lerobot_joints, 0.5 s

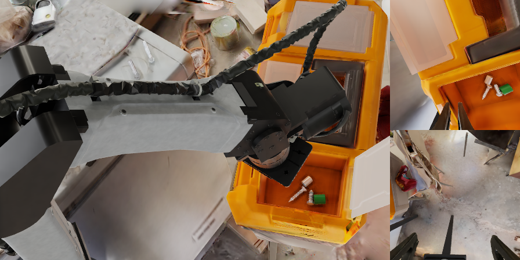R joints -13 77 98 -84 -6 -11, 276 -355 314, 47 -1 -88, -1 -100 0, 93. L joints -40 100 59 -38 -14 -27, 277 127 33, 28 7 -96, -20 -97 -13, 12. Camera 5 13 713, 35 31 -88, 40 -90 -16
{"right_j1.pos": -13.0, "right_j2.pos": 76.9, "right_j3.pos": 98.2, "right_j4.pos": -83.5, "right_j5.pos": -5.6, "right_j6.pos": -10.8, "right_grip.pos": 100, "left_j1.pos": -40.3, "left_j2.pos": 100.1, "left_j3.pos": 58.5, "left_j4.pos": -38.5, "left_j5.pos": -13.7, "left_j6.pos": -26.7, "left_grip.pos": 13}

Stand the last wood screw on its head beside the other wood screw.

{"right_j1.pos": -13.0, "right_j2.pos": 76.9, "right_j3.pos": 98.2, "right_j4.pos": -83.5, "right_j5.pos": -5.6, "right_j6.pos": -10.8, "right_grip.pos": 100, "left_j1.pos": -39.8, "left_j2.pos": 104.9, "left_j3.pos": 60.7, "left_j4.pos": -35.8, "left_j5.pos": 1.0, "left_j6.pos": -13.2, "left_grip.pos": 12}
